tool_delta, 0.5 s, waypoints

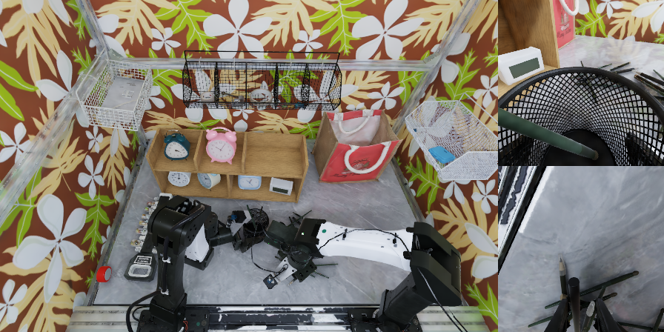R 143 819 263, -2 100 2, -58 -2 81, 26. L 30 826 406, 92 19 35, 35 -1 -93, 83. Camera 872, 1 77 64, 100 -1 0

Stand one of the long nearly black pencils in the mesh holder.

R498495513503498500499 L500500500500500500494
